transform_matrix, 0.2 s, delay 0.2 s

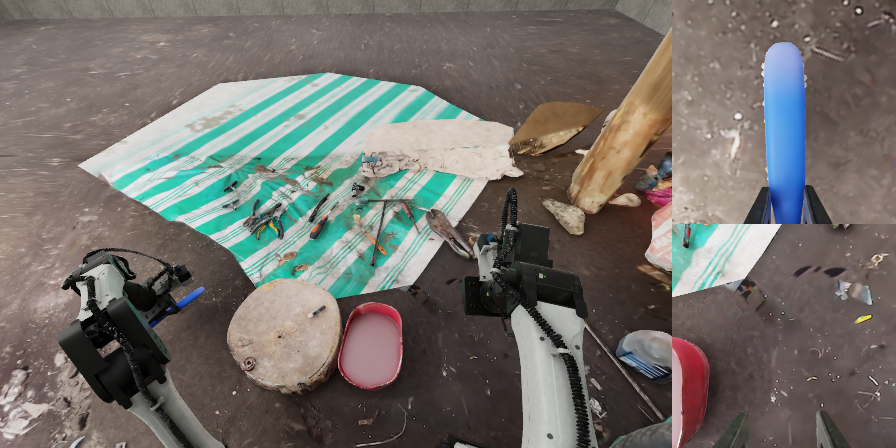R 264 -282 234, 45 -6 -89, -14 -99 -1, 40. L 402 427 59, 26 -27 -93, -81 -58 -6, 20. Camera -41 4 813, 68 -3 -73, -7 -100 -3
right matrix: 0.880 -0.137 0.455 0.264 -0.124 -0.991 -0.058 -0.282 0.458 -0.006 -0.889 0.234; gripper: 0.040
left matrix: 0.524 -0.811 0.261 0.402 -0.766 -0.583 -0.273 0.427 0.373 -0.057 -0.926 0.059; gripper: 0.020

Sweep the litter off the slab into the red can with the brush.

right matrix: 0.880 -0.137 0.456 0.264 -0.124 -0.991 -0.057 -0.282 0.459 -0.006 -0.888 0.234
left matrix: 0.520 -0.826 0.218 0.392 -0.757 -0.564 -0.330 0.417 0.395 0.006 -0.919 0.037; gripper: 0.000
